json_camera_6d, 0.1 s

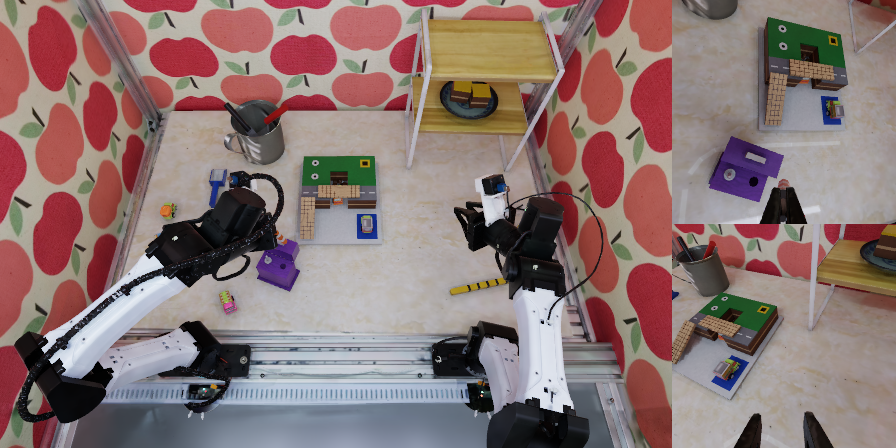R 271 -30 862, -41 -48 77, 90 -34 27, 28. L -137 4 831, 30 -19 94, 94 -13 -32, 5. Camera 968, -1 -48 -87
{"right": {"position": [0.271, -0.030, 0.862], "rotation": [-0.135, -0.805, -0.578, 0.901, -0.343, 0.267], "gripper": 0.028}, "left": {"position": [-0.137, 0.004, 0.831], "rotation": [-0.179, -0.973, -0.143, 0.938, -0.126, -0.322], "gripper": 0.005}}

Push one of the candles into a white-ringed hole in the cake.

{"right": {"position": [0.242, -0.051, 0.855], "rotation": [0.037, -0.798, -0.602, 0.894, -0.243, 0.377], "gripper": 0.028}, "left": {"position": [-0.124, -0.023, 0.812], "rotation": [-0.261, -0.960, -0.099, 0.841, -0.175, -0.512], "gripper": 0.000}}
